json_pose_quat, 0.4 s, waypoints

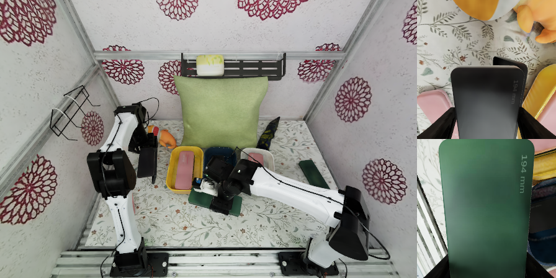R 187 21 137, 5 24 -97, 96 -28 -2, 70. L 434 347 121, 3 2 -100, 17 -99 -2, 70. Camera -57 58 793, 64 0 -77, -1 -100 0
{"right": {"position": [0.187, 0.021, 0.137], "rotation": [0.082, -0.794, -0.595, -0.094], "gripper": 0.070}, "left": {"position": [0.434, 0.347, 0.121], "rotation": [0.011, -0.996, -0.083, -0.016], "gripper": 0.070}}

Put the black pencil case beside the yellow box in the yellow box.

{"right": {"position": [0.268, -0.071, 0.135], "rotation": [0.036, -0.951, -0.281, -0.120], "gripper": 0.058}, "left": {"position": [0.423, 0.405, 0.128], "rotation": [0.009, -0.997, -0.073, -0.034], "gripper": 0.058}}
